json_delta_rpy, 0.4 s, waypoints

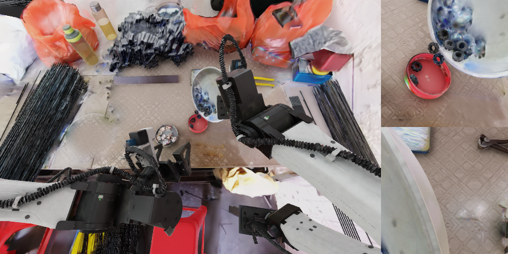R 335 -138 175, 75 5 -66, 13 -99 7, 7. L 161 19 173, 88 -22 -43, -1 -89 45, 94. Camera 42 -73 593, 40 11 -91, 13 -99 -6

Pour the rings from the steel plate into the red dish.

{"right": {"position": {"x": -14.0, "y": -2.4, "z": 4.9}, "rotation": {"roll": -8.5, "pitch": -6.5, "yaw": -3.1}, "grip": 0.00}, "left": {"position": {"x": 0.0, "y": -0.1, "z": 0.0}, "rotation": {"roll": -0.1, "pitch": 0.0, "yaw": 0.0}}}
